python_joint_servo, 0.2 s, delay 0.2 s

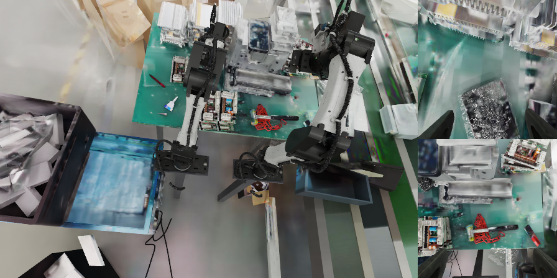R joints -14 78 99 -83 -5 -12, 280 -208 313, 48 -3 -87, -1 -100 2, 94. L joints -10 116 79 -21 -4 -24, 491 85 55, 53 -1 -85, 23 -96 16, 82. Camera -263 169 875, 40 -12 -91, 6 -99 16
right.servo_j([-0.240, 1.353, 1.728, -1.446, -0.088, -0.209])
right.gripper.move(0.094)
left.servo_j([-0.170, 2.023, 1.385, -0.374, -0.077, -0.426])
left.gripper.move(0.082)

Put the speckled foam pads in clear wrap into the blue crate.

left.servo_j([-0.169, 2.087, 1.345, -0.275, -0.077, -0.430])
